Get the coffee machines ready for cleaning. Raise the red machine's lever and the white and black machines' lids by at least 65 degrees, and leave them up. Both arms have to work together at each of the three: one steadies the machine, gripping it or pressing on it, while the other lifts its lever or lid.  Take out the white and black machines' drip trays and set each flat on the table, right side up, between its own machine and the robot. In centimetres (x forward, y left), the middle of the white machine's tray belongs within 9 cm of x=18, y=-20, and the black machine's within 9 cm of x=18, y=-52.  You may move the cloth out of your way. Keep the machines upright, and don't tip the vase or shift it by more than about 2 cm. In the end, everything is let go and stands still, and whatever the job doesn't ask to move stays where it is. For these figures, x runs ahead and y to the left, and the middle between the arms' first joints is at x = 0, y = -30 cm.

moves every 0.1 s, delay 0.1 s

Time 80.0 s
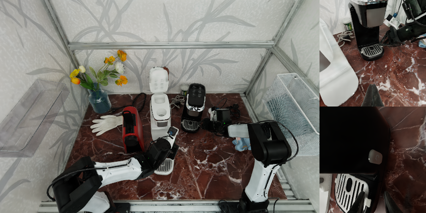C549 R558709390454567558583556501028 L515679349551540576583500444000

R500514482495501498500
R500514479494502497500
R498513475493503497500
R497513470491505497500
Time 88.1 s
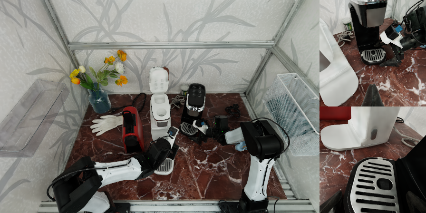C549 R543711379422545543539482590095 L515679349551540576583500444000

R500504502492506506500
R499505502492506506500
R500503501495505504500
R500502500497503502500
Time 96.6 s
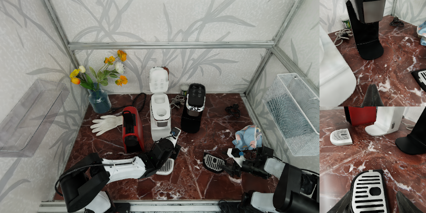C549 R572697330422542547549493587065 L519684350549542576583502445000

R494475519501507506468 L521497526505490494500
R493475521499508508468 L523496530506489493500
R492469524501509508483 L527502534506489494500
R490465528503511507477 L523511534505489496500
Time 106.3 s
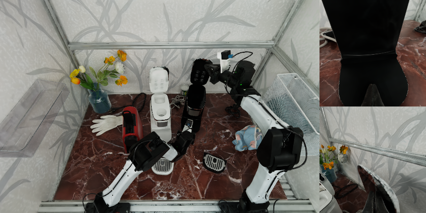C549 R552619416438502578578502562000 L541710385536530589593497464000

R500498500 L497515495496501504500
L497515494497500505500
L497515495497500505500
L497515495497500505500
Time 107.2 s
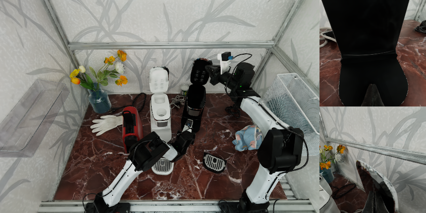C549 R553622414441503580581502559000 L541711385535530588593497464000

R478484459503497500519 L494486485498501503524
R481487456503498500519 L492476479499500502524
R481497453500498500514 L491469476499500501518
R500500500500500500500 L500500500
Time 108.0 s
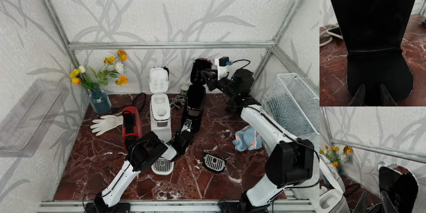C549 R548618404442501582582501558018 L538711385532534588594500466023

R495504492498497500500 L505506500
R494504492498497500500 L504507497499503501500
R494504492498497500500 L504507497498503501500
R495503492498497500500 L504507497498503501500
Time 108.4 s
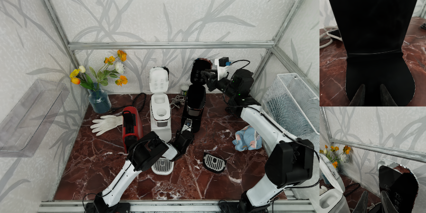C549 R548619404442501582582501558018 L539711386532532589594500467023

R497500493 L504507497498503500500
R497497494 L504507497498503500500
R498497495 L504507497498503501500
R498499497 L504507497498503501500
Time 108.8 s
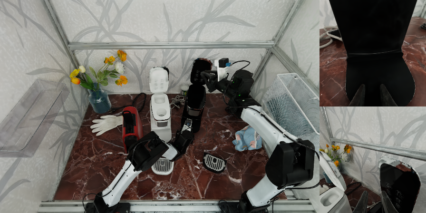C549 R547619403441502581581502559018 L539711386532532589594500467023

R498502499 L504507497498503500500
R499503500 L504507497498503500500
R499502500 L504507497498503501500
R499502500 L504507497498503501500
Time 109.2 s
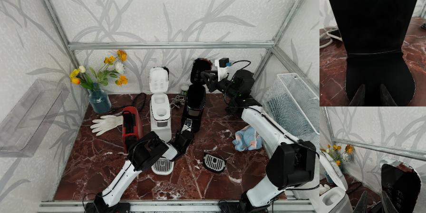C549 R547619402441502581581502559018 L539711386532532589594500467023

L504507497498503501500
L504507497498503500500
L504507497498503500500
L504507497498503500500
L504507497498503501500
L504507497498503501500
R498500493501500500509 L503504496498503501500
R496500485501500500509 L503501494498503500500
R494499479501500500513 L502497491498503500500
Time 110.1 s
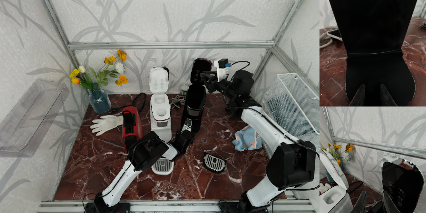C549 R546621401440504580580503560024 L539711386532532589594500467023

R494492477503501500509 L501493487498503501500
R496490477503502500513 L498489479498503501500
R497493479503503500508 L498485473
R497496481502503500512 L499478469500502500516
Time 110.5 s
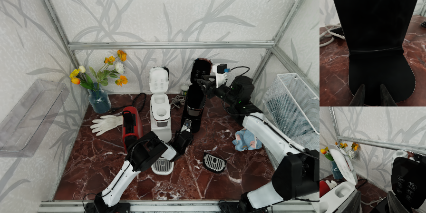C549 R543621392439504579579503561040 L537711384532534588594500466024

R498498485502503500509 L502472470501502499516
R499498489502503500505 L507468471502503498508
R501498492502503500509 L514456477505504494519
R501497494502503500509 L515453482506504492519
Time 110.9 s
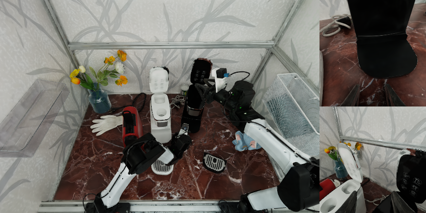C549 R541621386439504579579502561052 L531713377527541587594505468043

R502496495502502500505 L517452485507503491511
R502495496 L520450486507504490500
R502496497 L521448487508504489500
R501497497 L521447488508504488500
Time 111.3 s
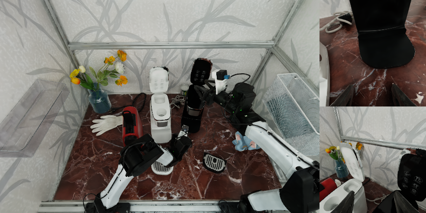C549 R541621384439503579579502561058 L530713373526544586594508467057

R500498497 L521445490509504487500
R501499498 L521443492509503487500
R502498499 L522444494510503486500
R503498501 L522444496510503486500
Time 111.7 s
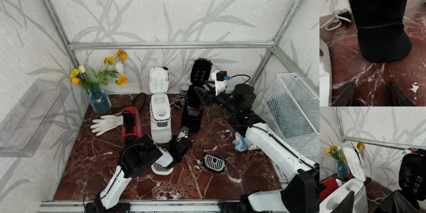C549 R540621382439503579579502561058 L529713371526546585594509466057

R502497502 L523444498511503485500
R502498502 L523444498511503485500
R502498502 L523444499511503485500
R502498502 L523444499511503485500
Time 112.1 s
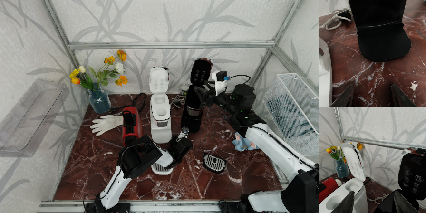C549 R540621382439503579579502561058 L529713370526547585594510466057

R502498501 L522444501511502485500
R501498501 L518447505510501485500
R500498500 L513455508509500486500
R500498500 L509467509508499489500
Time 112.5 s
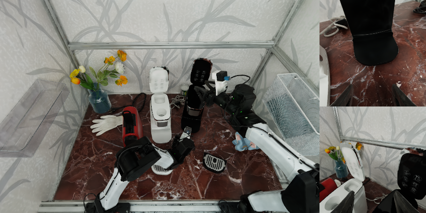C549 R541621383440503580580502560058 L533706368530543585593507463057

L507479507506499491500
L505486506504499494500
L504490505503499496500
L502493504502500497500
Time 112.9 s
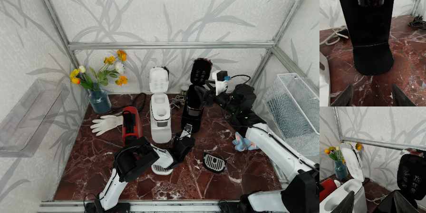C549 R541620383440502580580502560058 L535700369533537587593502464057

L501497502
hold
L500503499
L499504499
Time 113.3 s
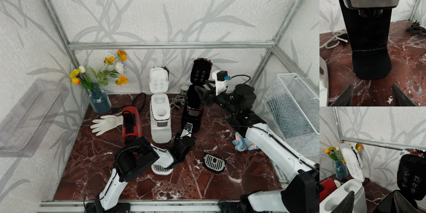C549 R541620383440502580580502560058 L536698370534534588593500464057

L499504499
L499504499
L499504499
L499504499
L499503499
L499504499
L499503499
L499503499
L500503499
L500503499
L500503499
L499503499
L499503499
L499503499
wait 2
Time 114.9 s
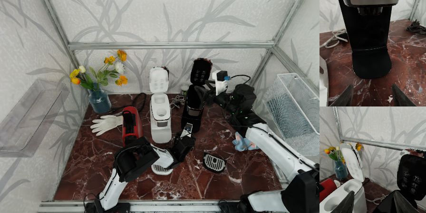C549 R541620383440502580580501560058 L536698369534534587593500463057

done
